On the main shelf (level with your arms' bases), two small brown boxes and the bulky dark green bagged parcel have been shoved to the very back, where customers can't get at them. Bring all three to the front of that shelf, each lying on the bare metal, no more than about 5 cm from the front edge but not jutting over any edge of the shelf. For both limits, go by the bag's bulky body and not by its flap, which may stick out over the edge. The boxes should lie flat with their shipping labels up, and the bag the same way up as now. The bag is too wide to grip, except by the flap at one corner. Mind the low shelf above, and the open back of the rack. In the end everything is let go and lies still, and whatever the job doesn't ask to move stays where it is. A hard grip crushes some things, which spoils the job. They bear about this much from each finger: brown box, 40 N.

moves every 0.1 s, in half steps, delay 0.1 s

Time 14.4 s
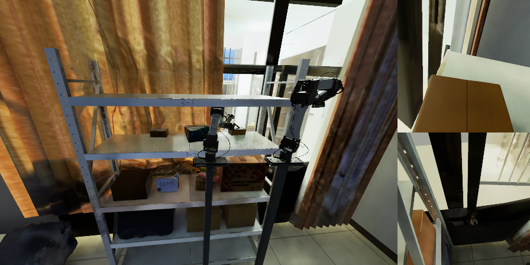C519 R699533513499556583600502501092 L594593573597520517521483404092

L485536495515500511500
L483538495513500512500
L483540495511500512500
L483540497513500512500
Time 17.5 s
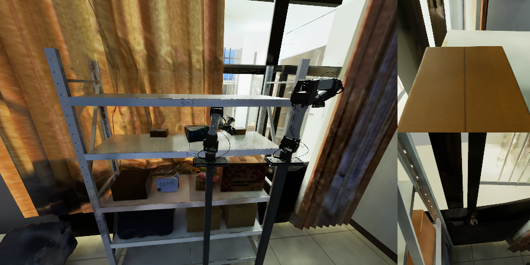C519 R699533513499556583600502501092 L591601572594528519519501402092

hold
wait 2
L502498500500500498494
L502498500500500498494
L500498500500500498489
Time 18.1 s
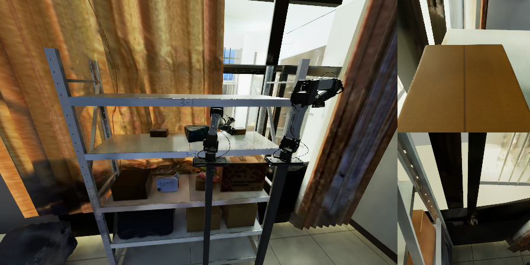C519 R699533513499556583600502501092 L591601572594528519519500402087

L500498500500500500489
L502498500500500500489
L500498500500500500489
L500498500500500500489
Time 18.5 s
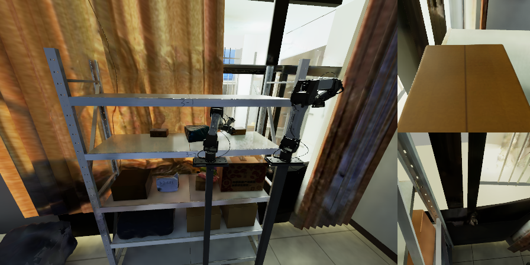C519 R699533513499556583600502501092 L591601572594528519519501402078

L500498500500500500494
L500498500500500500494
R500488492508504498500 L500486500501500496494
R498478482517508494500 L500474500502500491504
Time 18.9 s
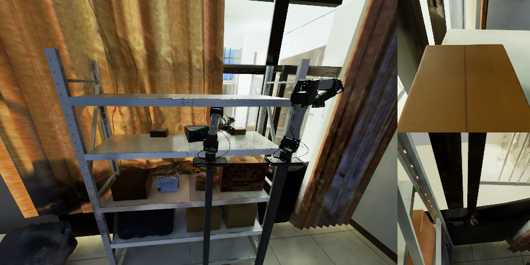C519 R699533513499556583600501501092 L591601572594528519519501402078

R493460467529514492500 L525466513502488487500
R483440455539518492500 L551460528501474485500
R479446466532512498500 L544470526494474489500
R474450464533510501500 L557488517488470490500
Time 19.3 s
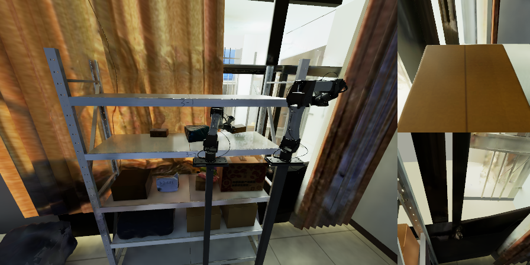C519 R701527507512541590599492491092 L594596576594520529528505404078

R479452459537512501500 L561494518489464488500
R479446445543516499500 L560492522493458485500
R471434441545516501500 L560494522493454485500
R469438439544512505500 L553496518492450483500
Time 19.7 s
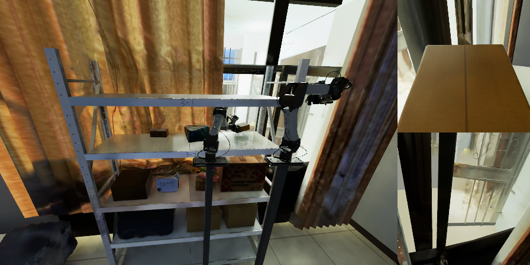C519 R700517499524518595596483479092 L604595577589514543543503410078

R471446441543512510500 L548494517494448483500
R472454442539510512500 L541490512496448480500
R472458444536508515500 L537488509498446480500
R468458445536508515500 L531484502500446478500
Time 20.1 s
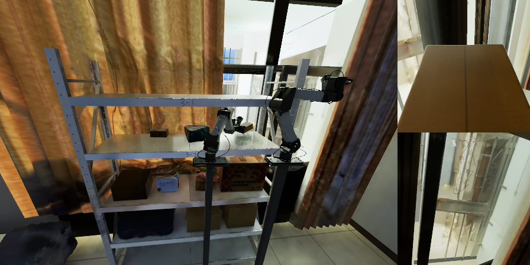C519 R698507490531496595593479468092 L612595577581508558559499419078

R467460448536508515500 L526482497500446478500
R457460450536506515500 L523480491500446478500
R454460452538506515500 L516478489500448478500
R469476468530502518500 L505480495498458482500
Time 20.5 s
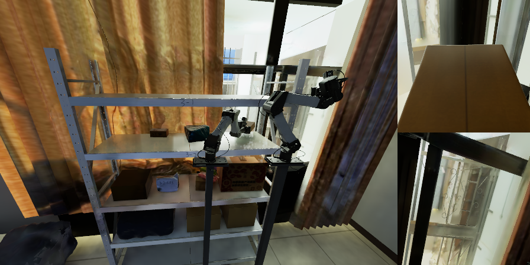C519 R690498481534478591589477461092 L619594574567500575574493434078

R466476472532500518500 L498480492499460484500
R457466470537502509500 L498476488500460482500
R457466468538504506500 L501474485503464483500
R448462474539500502500 L509474472500464482500
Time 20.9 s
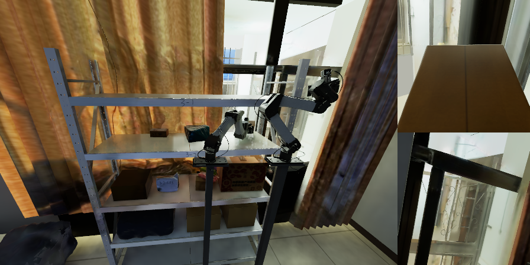C519 R682494477534466588589480458092 L621592572553496585584488447078

R438458478542496495500 L509472465500464482500
R447464478538496496500 L506472468502466481500
R441464483539490492500 L504470458502464479500
R434464487538486486500 L500468451501460477500
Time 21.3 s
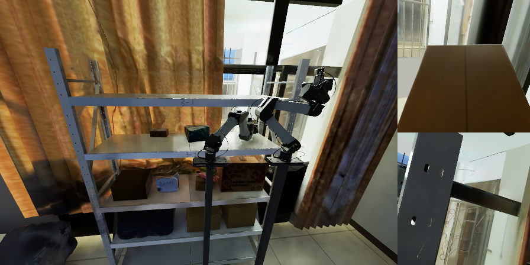C519 R669488475528450582587478457092 L625589565538492592590481461078

R445470489534488489500 L497472456500464480500
R442472494532484485500 L499476443500466478500
R432474498532482479500 L494474432499464476500
R444478495527486480500 L492478440500468478500
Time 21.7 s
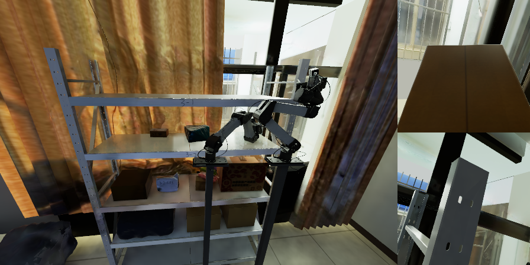C519 R659485476516439578590476463092 L627587557526489596592474472078

R446480495526490476500 L494482432498470478500
R444484497526488476500 L491482426497472476500
R442486498525488474500 L487486425495474476500
R440488496525492472500 L487486419493480475500
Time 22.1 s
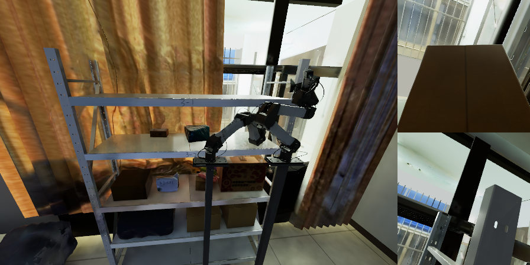C519 R649483478499432573591469472092 L628587546513488598592465484078

R440490496525492472500 L487482415494484471500
R442492496525494472500 L486470421496488470500
R438496494527492472500 L482454422493498465500
R429498492528490470500 L476444421492506461500
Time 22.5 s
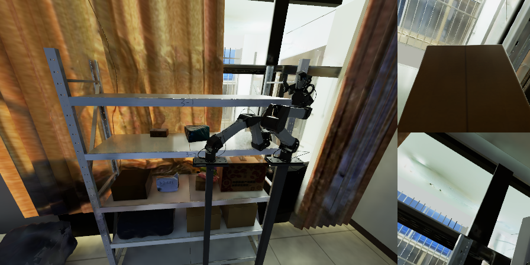C519 R636483479477427564588456481092 L626593531508493599590458490078

R445498491523496475500 L480440441494506462500
R444502487525498474500 L480440453492512461500
R436508485525494472500 L476438462490518463500
R446508485522496477500 L482432471493518465500
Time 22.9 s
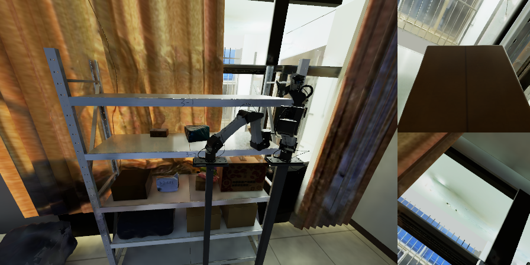C519 R626483479462426555583447486092 L621593523511499599586450490078

R445514479524496477500 L487426476492524463500
R436522476525492472500 L481430479490528463500
R443522479521494475500 L484436483491524467500
R444528477521496475500 L483436487491524465500
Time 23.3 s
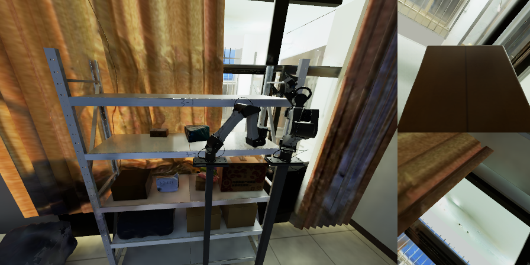C519 R614486476445427542576436487092 L615588518523505597577438485078

R439536472523494473500 L472438493487526468500
R448534474521494475500 L471444496488522472500
R450544476521496473500 L473440497489522467500
R448552474523494473500 L474442493487526468500
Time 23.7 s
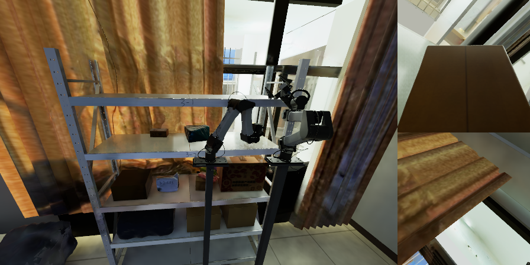C519 R606491472434432532568428486092 L610586517532510594571431483078

R450550474521494475500 L474450493488524472500
R452554475523494473500 L474446493488524470500
R452560475525494472500 L474448491488526470500
R457558480521494473500 L476452491489524474500
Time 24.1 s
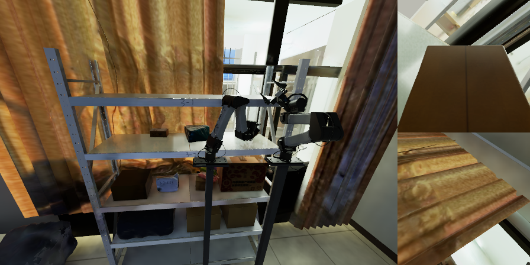C519 R597500468423440521558420485092 L604584516543515589562423483078

R456562485523494473500 L476452491488524472500
R455568489525494472500 L475452489488526472500
R456568497521494473500 L477454488490524473500
R458572503519494474500 L477454488490526473500
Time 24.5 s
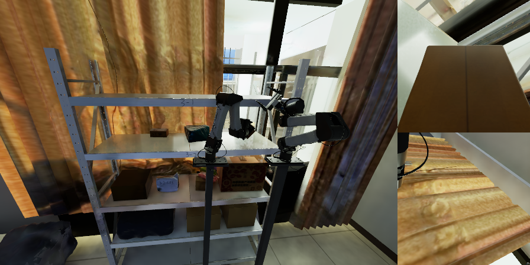C519 R590509465413451509546414479092 L597582515553519583552416485078

R456576503521492473500 L477456486489526474500
R458576505521492475500 L475456489490526473500
R461580508521494475500 L477454486490526473500
R463582508521492475500 L476456484490526473500
